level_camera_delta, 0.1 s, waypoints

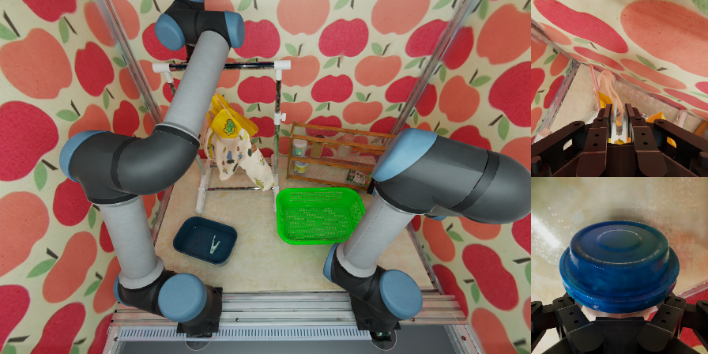R 535 852 511, 23 96 -15, 56 0 83, 74. L -253 390 828, -16 96 24, 89 3 46, 15. Camera 893, -1 76 65, 100 2 0

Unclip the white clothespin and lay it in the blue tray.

R500500501500500500460 L499500501500500500499
